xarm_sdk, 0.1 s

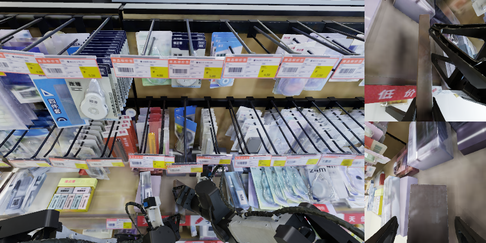R 245 -42 58, 65 52 -55, -3 -71 -71, 76. L 163 -15 54, 71 -49 -50, -3 -74 67, 17. Camera -94 -14 749, 72 -5 -69, -5 -100 1
right.set_servo_cartesian([245.4, -42.0, 58.2, -127.9, -26.5, -32.0])
right.set_gripper_position(690)
left.set_servo_cartesian([163.0, -15.2, 53.7, 126.7, -32.8, 33.6])
left.set_gripper_position(156)

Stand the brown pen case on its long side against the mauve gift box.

right.set_servo_cartesian([249.2, -62.9, 82.6, -129.7, -29.5, -31.2])
right.set_gripper_position(698)
left.set_servo_cartesian([167.0, -8.7, 55.2, 127.5, -33.6, 33.3])
left.set_gripper_position(10)
